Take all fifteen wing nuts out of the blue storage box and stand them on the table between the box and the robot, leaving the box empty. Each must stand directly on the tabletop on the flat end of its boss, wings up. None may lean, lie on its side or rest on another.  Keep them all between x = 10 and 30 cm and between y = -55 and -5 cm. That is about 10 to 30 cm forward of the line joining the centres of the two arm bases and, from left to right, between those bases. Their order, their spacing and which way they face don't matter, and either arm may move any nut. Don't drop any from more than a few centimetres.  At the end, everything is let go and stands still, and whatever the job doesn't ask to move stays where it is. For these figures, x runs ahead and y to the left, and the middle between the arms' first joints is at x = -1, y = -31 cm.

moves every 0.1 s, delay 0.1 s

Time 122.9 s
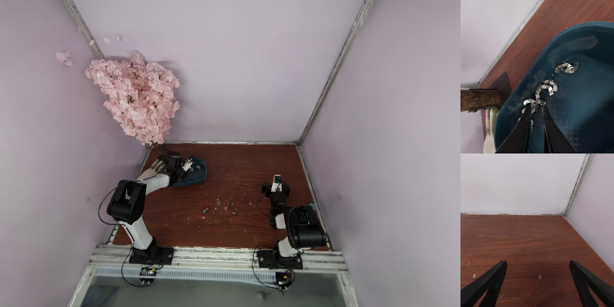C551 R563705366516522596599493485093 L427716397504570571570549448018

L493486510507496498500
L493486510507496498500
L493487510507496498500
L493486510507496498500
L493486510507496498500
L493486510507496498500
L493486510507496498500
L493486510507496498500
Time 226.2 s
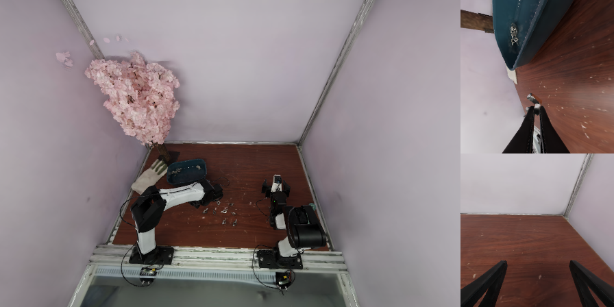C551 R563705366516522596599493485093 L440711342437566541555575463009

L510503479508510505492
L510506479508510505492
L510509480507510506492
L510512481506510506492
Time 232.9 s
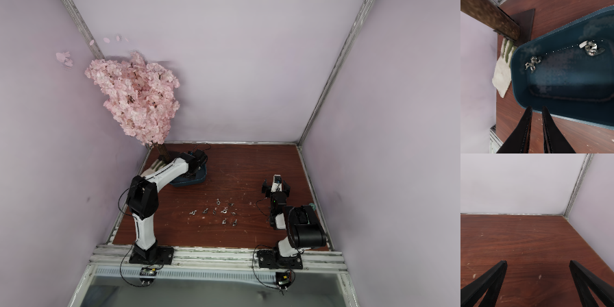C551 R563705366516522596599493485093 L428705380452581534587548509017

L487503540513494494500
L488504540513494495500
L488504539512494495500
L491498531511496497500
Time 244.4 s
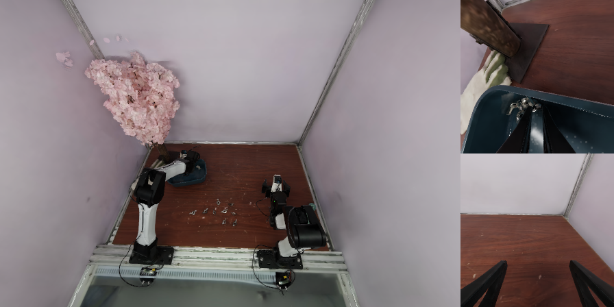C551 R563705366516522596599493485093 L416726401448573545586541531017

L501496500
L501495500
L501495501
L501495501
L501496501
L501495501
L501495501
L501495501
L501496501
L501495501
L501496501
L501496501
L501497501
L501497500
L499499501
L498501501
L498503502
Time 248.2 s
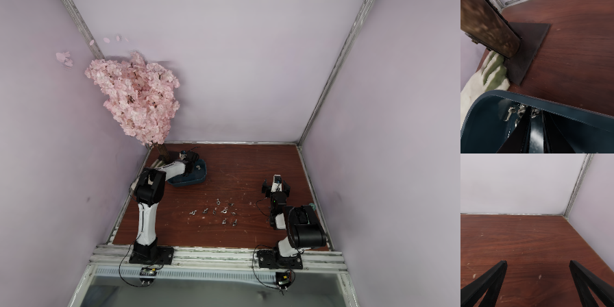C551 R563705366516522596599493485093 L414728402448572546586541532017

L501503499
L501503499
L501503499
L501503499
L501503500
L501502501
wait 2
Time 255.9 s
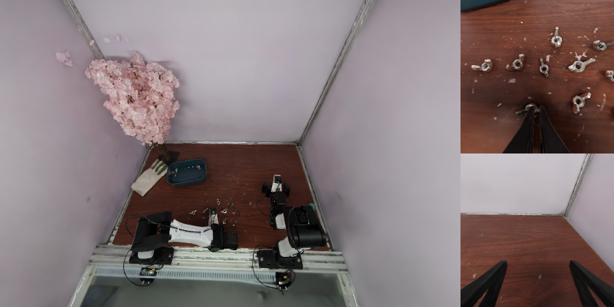C551 R563705366516522596599493485093 L475728312485578560599513508009

L491505499503503507492
L491505498502502507492
L491505498501502506492
L491505498501502506492
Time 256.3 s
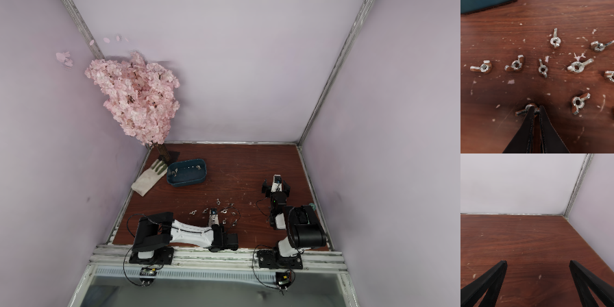C551 R563705366516522596599493485093 L475728312485577562599513508009

L491505497501502506492
L491505497501502506492
L491505497501502506492
L491505497501502506492
L491505497501502506492
L491505497500501506492
L491505498499501505492
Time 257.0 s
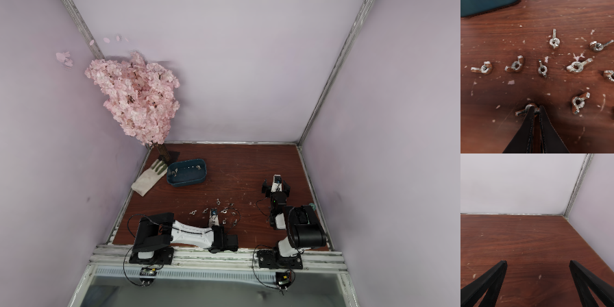C551 R563705366516522596599493485093 L475728312485575564599514506009

L491505498498500504492
L491505498498500504492
L493504497497500504492
L493504497497499503492
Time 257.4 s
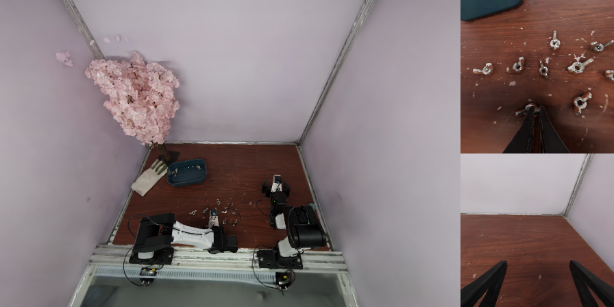C551 R563705366516522596599493485093 L474728312485574565599515506009

L494504497497499503492
L494504497497499503492
L494504497497500503514
L494504497497500503511
L494504497497499503509
L497501498498500502500
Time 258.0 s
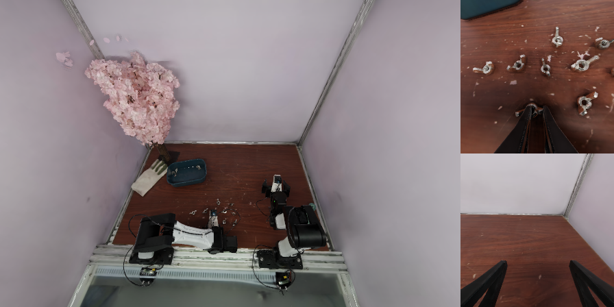C551 R563705366516522596599493485093 L474729312484575565598516506020

L497500498
L497500498
L497500498
L497500498
L498494495
L499488492
L500478489
L504468488
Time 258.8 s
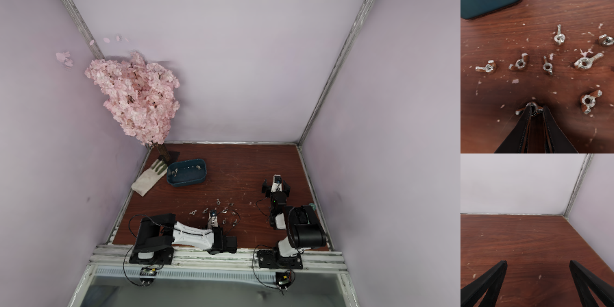C551 R563705366516522596599493485093 L472729310482575563598519506020

L501460497500497498500
L496455505501495496500
L488458516502492495500
L484463523503491495500
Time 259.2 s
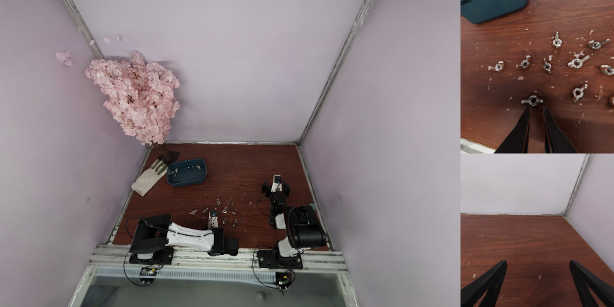C551 R563705366516522596599493485093 L473720309482576563598517508020

L480469530504489495500
L480471532504489495500
L480472531505489495500
L478473531506490495500
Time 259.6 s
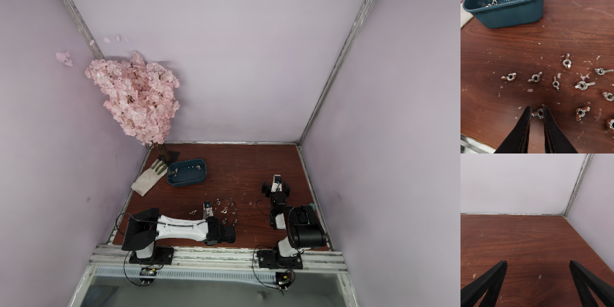C551 R563705366516522596599493485093 L468715318477576560597512521020

L478474532507491496500
L478474533507491496500
L479474534508491496500
L480474534508491496500
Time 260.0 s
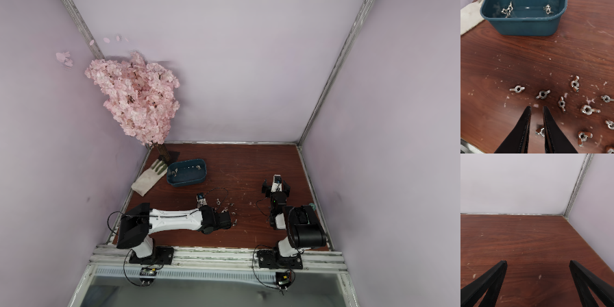C551 R563705366516522596599493485093 L461711327473576559594508534020

L481474534509491496500
L481474535509491495500
L482474536510491495500
L483474537510491495500
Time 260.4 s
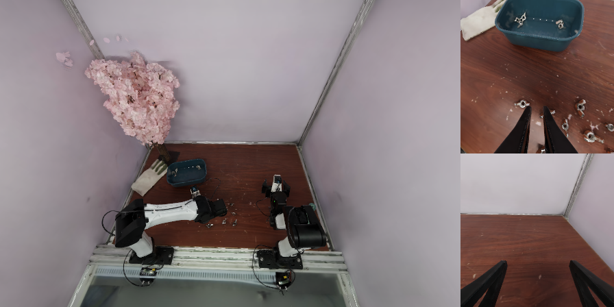C551 R563705366516522596599493485093 L454708336467575558589504545020

L484474538511491495500
L485473539511491494500
L485472539512491494500
L485472540512490495500
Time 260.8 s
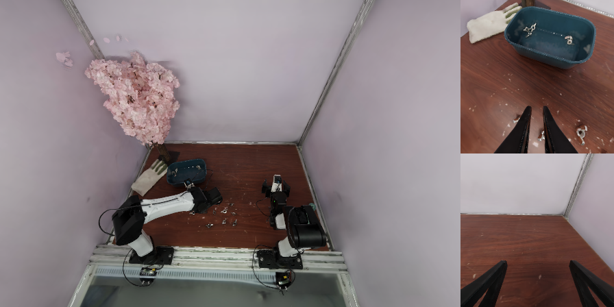C551 R563705366516522596599493485093 L448706345462573556583500556020

L485473540513490495500
L484475540513490496500
L482480540512490497500
L482482540511489498500
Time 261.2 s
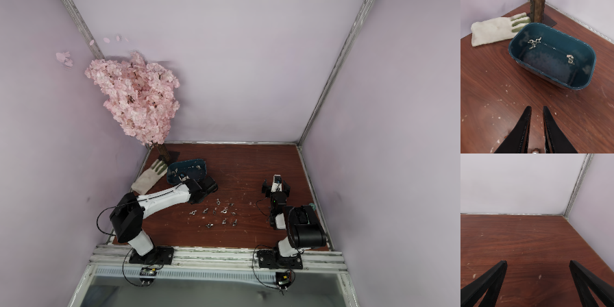C551 R563705366516522596599493485093 L442703355459571557575492565020

L482484541511489498500
L482484541512489499500
L481485540512489499500
L481485540512489499500
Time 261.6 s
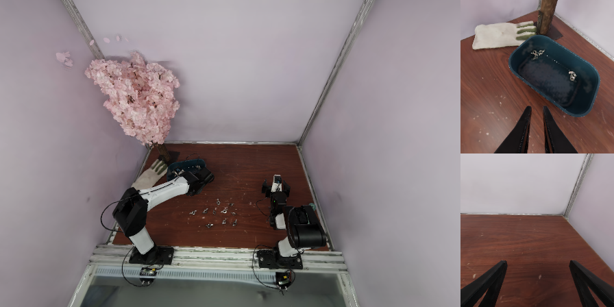C551 R563705366516522596599493485093 L436703365453569554566487574020

L481485540512489499500
L480485540513488499500
L480486540513488500500
L479487540513487500500
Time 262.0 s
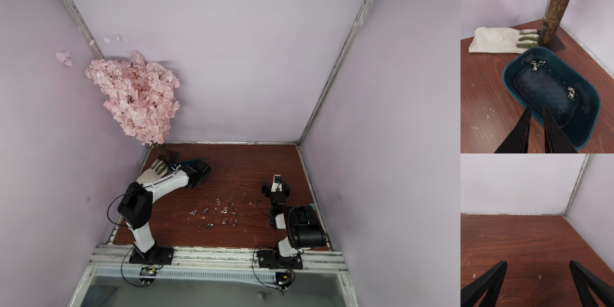C551 R563705366516522596599493485093 L430704375448567552557483580020

L478487540513487500500
L477487539513486500500
L477488539513486501500
L477489538513486501500
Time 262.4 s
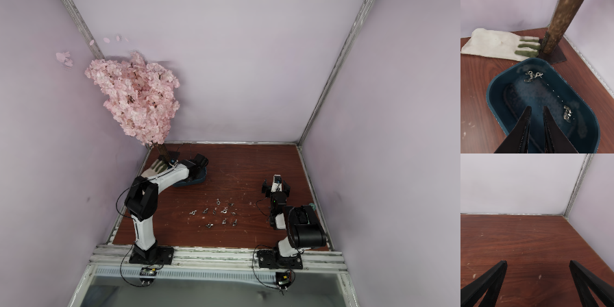C551 R563705366516522596599493485093 L424705386442565549547477585020

L477496534512488501500
L478500529511490502500
L484497521509493502500
L489499518509495502500
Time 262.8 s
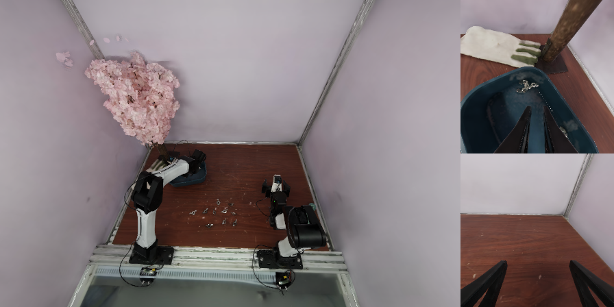C551 R563705366516522596599493485093 L419710392437562546538474589020

L492498516509497501500
L492499515508497501500
L490502512507497502500
L489503509505497502500
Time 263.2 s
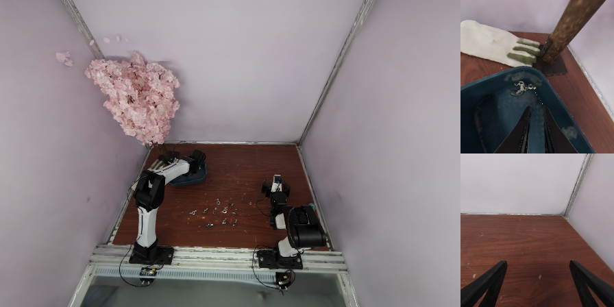C551 R563705366516522596599493485093 L419713395437561547536470588020

L490503507504498503500
L491501508504498503500
L491500508504499503500
L491501507504499503500
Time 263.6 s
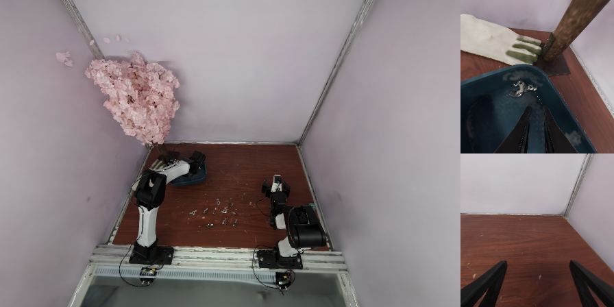C551 R563705366516522596599493485093 L418716396437561547536469588020

L491499506503499503500
L492496506503499503500
L493494506503499503500
L493493506503499503500
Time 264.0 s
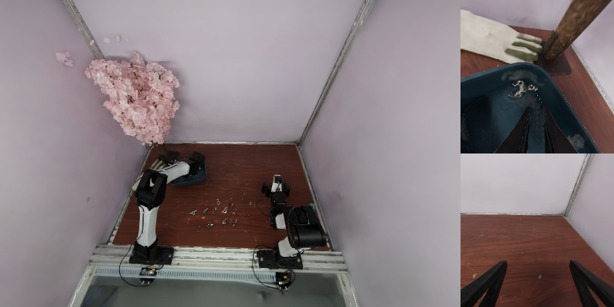C551 R563705366516522596599493485093 L417718396437561548535468588020

L493493505503499503500
L493493505502499503500
L492493504502499503500
L492493504502499503500
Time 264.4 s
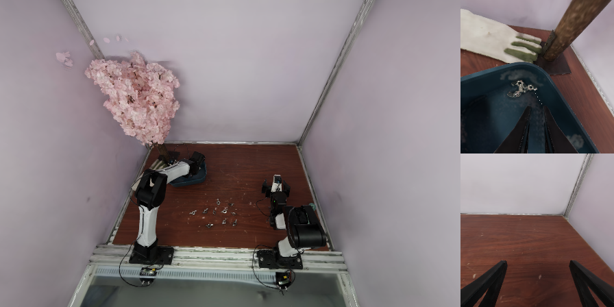C551 R563705366516522596599493485093 L417717396437561548535468588020

L493493504502499503500
L493493504502499503500
L493493504502499503500
L493493504502499503500
L493493504502499503500
L494493504502499503500
L496494504502499502500
L498495503
L500496503
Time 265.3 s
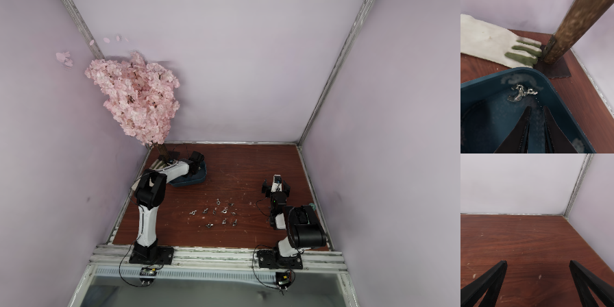C551 R563705366516522596599493485093 L416717397435559548535468588020

L500496503
L500497503
L500497503
L500497503
L500497502
L500497503
L500497502
L500497502
L500497502
L500497502496505503500
L500497501492509506500
L499497500487513509500
L499497498484516510500
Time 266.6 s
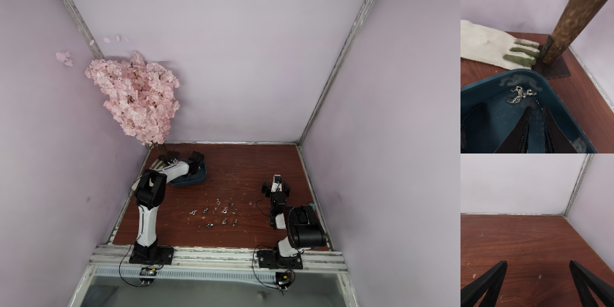C551 R563705366516522596599493485093 L415717397435559548542475587020

L499496498483518510500
L500495498482519510500
L502491499483519509500
L503488500484520508500
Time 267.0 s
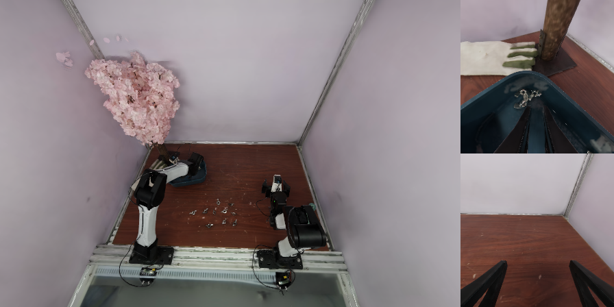C551 R563705366516522596599493485093 L414719396435559547558499582020

L504486500485520508500
L504485500485520508500
L504485501485521508500
L504486501485521508500
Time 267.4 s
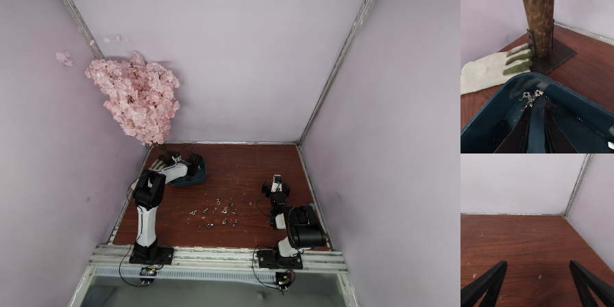C551 R563705366516522596599493485093 L414719396436560548571520568020

L504487501486521508500
L504486502486521508500
L505486502486521508500
L505485502487521507500
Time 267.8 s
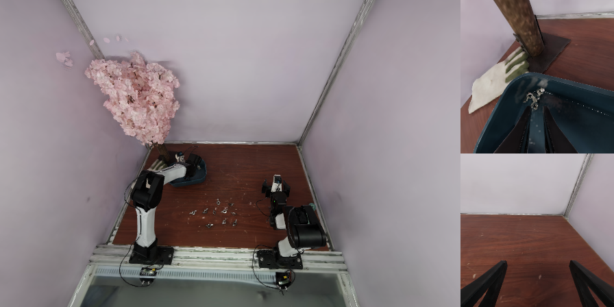C551 R563705366516522596599493485093 L414719395438562549578540548020

L504486502487521507500
L504487503487521507500
L503490505491517505500
L503492507495514503500
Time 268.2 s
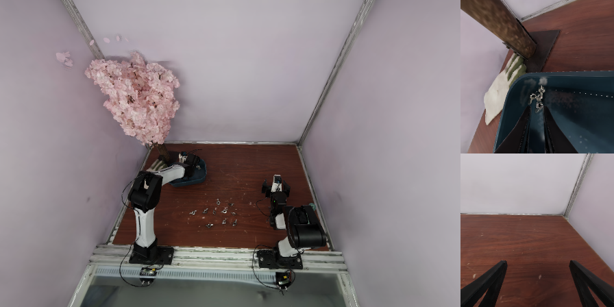C551 R563705366516522596599493485093 L413719395440563550579555525020

L502493507497511501500
L502493508499509500500
L503491508501506498500
L505491507503504497500
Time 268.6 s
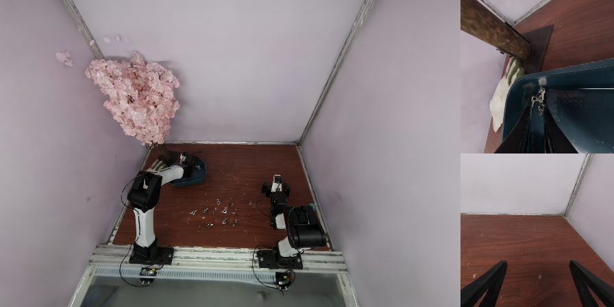C551 R563705366516522596599493485093 L412720395441563550578561515020

L506491505503503496500
L506491505504502495500
L506492504504502495500
L506491504504502495500
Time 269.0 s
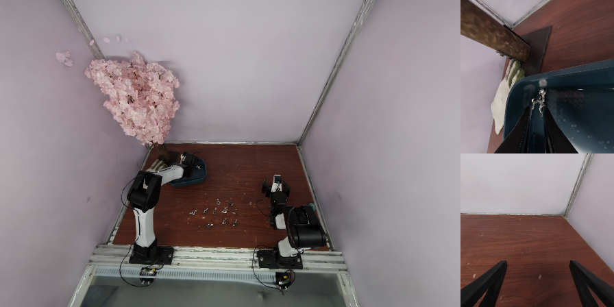C551 R563705366516522596599493485093 L412720396441563551578561514020

L506491504504502495500
L506491504504501495500
L506491504504501495500
L505491504504501495500
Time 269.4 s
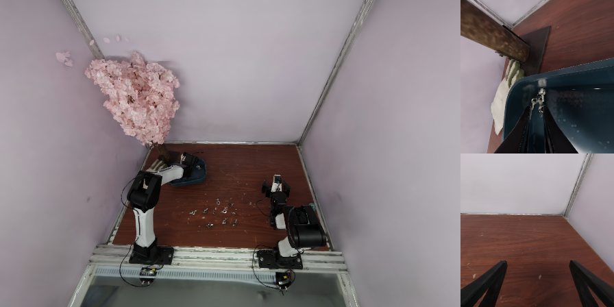C551 R563705366516522596599493485093 L412720396441563551578562513020

L505491504504501495500
L506491504504501495500
L506491504504501495500
L505491504504501495500
L505491504504501495500
L505491504504501495500
L506491504504501495500
L506491504504501495500
L505490504504501495500
L504490504504501496500
L504490504505501496500
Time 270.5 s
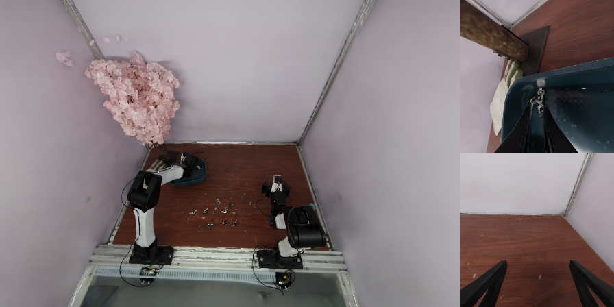C551 R563705366516522596599493485093 L412720396442564551578561513020

L504490503505500496500
L504490503504500496500
L504489503504500496500
L504489503504500496500
